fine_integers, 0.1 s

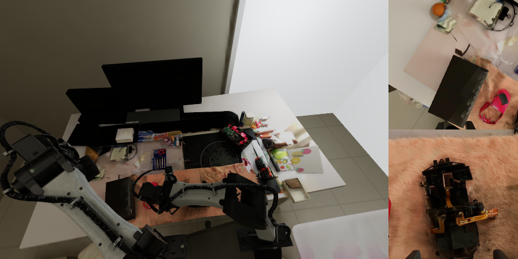R 202 153 41, 45 2 -89, 3 -100 0, 59. L 198 401 299, 38 26 -89, 56 -83 -1, 17. Camera -49 63 804, 62 -4 -79, -9 -100 -2
20244,15332,4143,-30476,-510,-7191,5860,19800,40058,29870,-27955,-8526,-6726,1700

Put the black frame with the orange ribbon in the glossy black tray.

20696,15331,4510,-30364,-649,-7897,5982,19781,40067,29871,-27953,-8530,-6725,1644
